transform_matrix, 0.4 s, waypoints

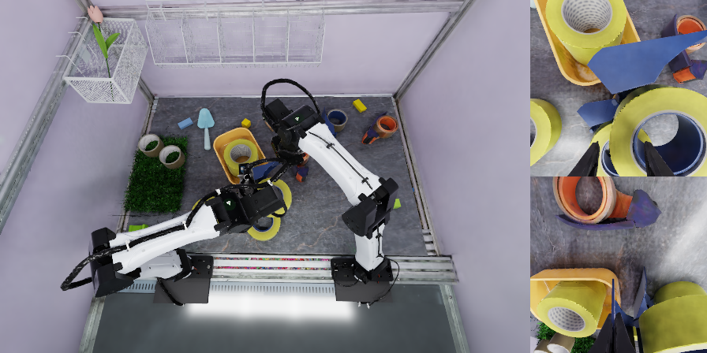R 334 -35 175, 11 11 -99, -92 -38 -14, 3. L 209 56 168, 54 -6 -84, 9 -99 13, 41. Camera 0 0 851, 38 3 -93, 2 -100 -3
right matrix: 0.387 -0.916 0.107 0.334 -0.920 -0.376 0.106 -0.035 -0.057 -0.140 -0.989 0.175; gripper: 0.003
left matrix: 0.839 0.091 0.536 0.209 0.147 -0.987 -0.063 0.056 0.524 0.132 -0.842 0.168; gripper: 0.041

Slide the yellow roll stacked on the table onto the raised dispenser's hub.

right matrix: 0.383 -0.919 0.091 0.330 -0.919 -0.370 0.134 -0.032 -0.089 -0.135 -0.987 0.176; gripper: 0.000
left matrix: 0.843 0.084 0.532 0.202 0.128 -0.991 -0.046 0.069 0.523 0.107 -0.846 0.210; gripper: 0.042
